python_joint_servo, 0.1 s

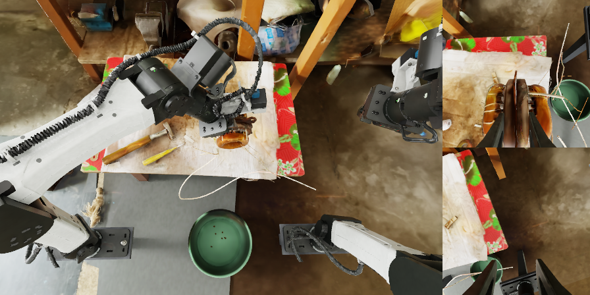R joints -7 72 88 -84 5 11, 246 -353 596, 37 -13 -92, -33 -94 0, 45. L joints -48 100 94 -51 17 35, 258 -56 538, 13 -58 -80, -99 -6 -12, 27. Camera 0 3 1039, 36 -6 -93, -2 -100 6
right.servo_j([-0.117, 1.250, 1.535, -1.459, 0.084, 0.201])
right.gripper.move(0.045)
left.servo_j([-0.846, 1.748, 1.646, -0.891, 0.295, 0.615])
left.gripper.move(0.027)

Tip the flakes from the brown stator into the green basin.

right.gripper.move(0.046)
left.servo_j([-0.826, 1.831, 1.818, -0.874, 0.180, 0.515])
left.gripper.move(0.000)
